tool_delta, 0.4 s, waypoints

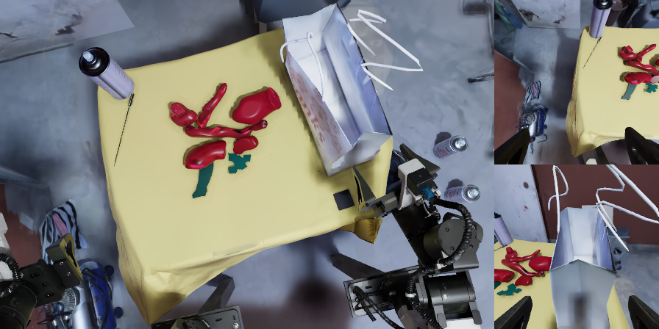R 205 696 110, -40 19 90, 91 1 41, 94. L -349 574 -42, -19 79 58, 95 1 30, 93. Camera 928, -5 99 15, 100 5 0

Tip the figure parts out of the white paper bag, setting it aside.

done
